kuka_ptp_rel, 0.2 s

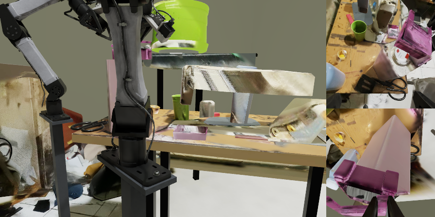R joints 43 75 96 -88 -16 115, 149 -103 295, 7 46 -89, -92 -31 -23, 14. L joints -26 60 89 -78 27 12, 171 149 345, 34 -65 -68, -77 -61 19, 92. Camera -265 -733 238, 63 75 -20, 77 -64 1

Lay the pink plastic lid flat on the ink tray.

R: PTP_REL {A1 0.02, A2 0.17, A3 0.09, A4 -0.37, A5 0.07, A6 0.00}
R: GRIP(29.2)
